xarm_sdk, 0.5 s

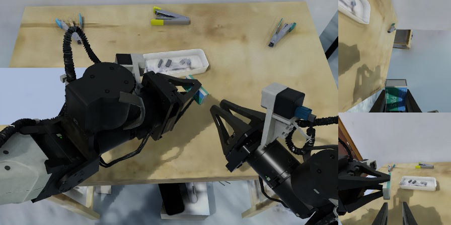R 273 -84 144, 79 61 -1, 57 -76 -31, 20. L 305 -34 150, 57 -76 -32, 20 -24 95, 25. Camera 57 5 555, 45 0 -89, 0 -100 1
right.set_servo_cartesian([273.3, -84.1, 144.0, -92.3, -72.0, -50.4])
right.set_gripper_position(182)
left.set_servo_cartesian([305.4, -33.7, 150.2, 108.4, 0.6, 37.5])
left.set_gripper_position(229)

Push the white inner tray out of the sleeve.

right.set_gripper_position(192)
left.set_servo_cartesian([300.3, -39.5, 147.3, 108.7, 0.3, 36.7])
left.set_gripper_position(198)
